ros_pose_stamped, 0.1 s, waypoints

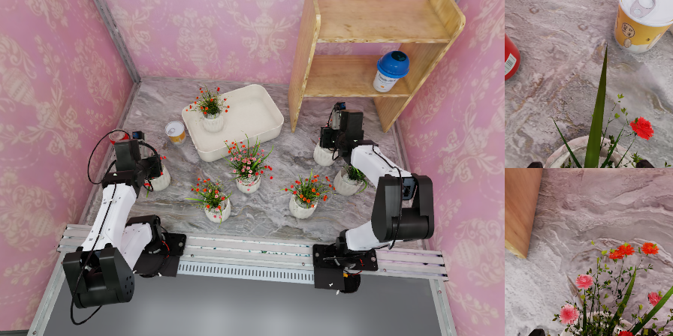R 403 -259 130, 74 9 -67, 12 -99 0, 57. L 245 355 105, 67 13 -74, 20 -98 0, 56. Camera -193 -15 902, 49 2 -87, 7 -100 1
right_pose: {position: {x: 0.4030, y: -0.2585, z: 0.1300}, orientation: {x: -0.912, y: -0.054, z: -0.405, w: 0.024}}
right_gripper: {position: 0.0570}
left_pose: {position: {x: 0.2449, y: 0.3554, z: 0.1047}, orientation: {x: -0.927, y: -0.092, z: -0.362, w: 0.034}}
left_gripper: {position: 0.0564}

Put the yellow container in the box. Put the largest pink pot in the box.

right_pose: {position: {x: 0.3706, y: -0.2593, z: 0.1602}, orientation: {x: -0.921, y: -0.052, z: -0.386, w: 0.022}}
right_gripper: {position: 0.0577}
left_pose: {position: {x: 0.2245, y: 0.3509, z: 0.1426}, orientation: {x: -0.927, y: -0.092, z: -0.363, w: 0.034}}
left_gripper: {position: 0.0574}
